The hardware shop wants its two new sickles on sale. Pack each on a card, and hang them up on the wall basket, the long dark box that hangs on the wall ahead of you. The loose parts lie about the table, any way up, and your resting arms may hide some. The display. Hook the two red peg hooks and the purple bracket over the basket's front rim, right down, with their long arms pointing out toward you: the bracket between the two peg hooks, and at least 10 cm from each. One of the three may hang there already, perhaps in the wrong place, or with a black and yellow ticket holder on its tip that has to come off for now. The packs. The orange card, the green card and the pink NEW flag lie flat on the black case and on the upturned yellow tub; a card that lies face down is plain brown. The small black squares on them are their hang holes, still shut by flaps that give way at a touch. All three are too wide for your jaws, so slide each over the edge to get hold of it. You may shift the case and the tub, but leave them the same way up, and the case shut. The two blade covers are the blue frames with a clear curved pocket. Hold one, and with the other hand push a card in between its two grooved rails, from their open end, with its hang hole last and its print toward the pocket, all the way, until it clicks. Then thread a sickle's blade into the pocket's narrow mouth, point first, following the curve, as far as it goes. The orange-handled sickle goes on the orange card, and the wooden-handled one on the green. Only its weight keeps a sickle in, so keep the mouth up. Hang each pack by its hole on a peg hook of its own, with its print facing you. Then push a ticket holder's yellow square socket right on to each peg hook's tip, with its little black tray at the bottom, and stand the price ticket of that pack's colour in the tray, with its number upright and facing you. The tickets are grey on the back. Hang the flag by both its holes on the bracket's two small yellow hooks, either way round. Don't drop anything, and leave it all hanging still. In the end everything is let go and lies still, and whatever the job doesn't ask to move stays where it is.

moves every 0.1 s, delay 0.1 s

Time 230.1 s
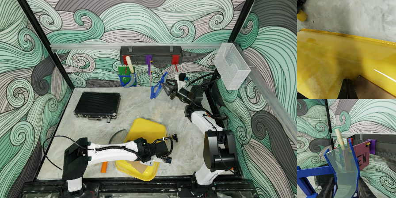C550 R523641401420480557557504582034 L502712321515592537474540412000

L494504487497500502500
L493504486497500502500
L493504485498500502500
L493504485
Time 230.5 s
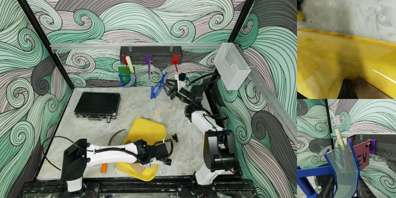C550 R523641401420480557557504582034 L502712319515592537475540412000

L493504485
L494504488
L494504491497501501500
L495504493497501501500
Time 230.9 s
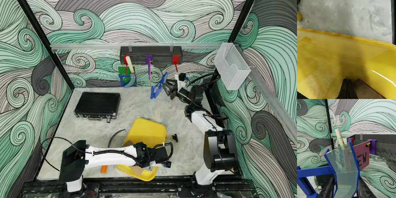C550 R523641401420480557557504582034 L501712317515592537475540412000

L495504494497501502500
L495504494497501502500
L496504494497501502500
L496504494497501502500
L495504494497501502500
L496504494497501502500
L494504491497501502500
L492504487497501502500
L490504484497501502500
